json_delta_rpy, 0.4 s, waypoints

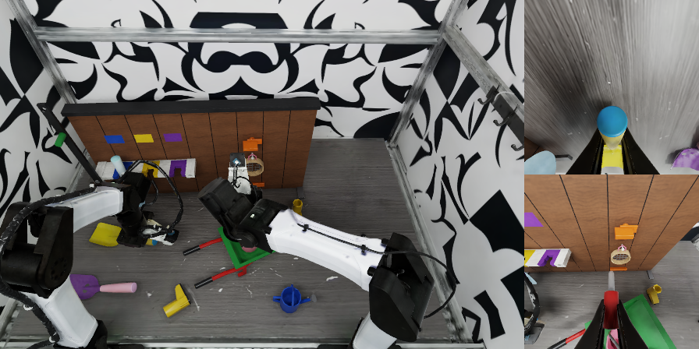R 339 -17 238, 86 3 -51, 4 -100 0, 16. L 309 274 22, 5 6 -100, -98 17 -4, 23. Camera -127 -58 870, 63 -2 -78, 0 -100 2

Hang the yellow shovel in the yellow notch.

{"right": {"position": {"x": 0.0, "y": 0.3, "z": 0.0}, "grip": 0.02}, "left": {"position": {"x": -0.6, "y": 0.0, "z": 30.8}, "rotation": {"roll": 0.0, "pitch": -0.2, "yaw": 0.4}, "grip": 0.12}}
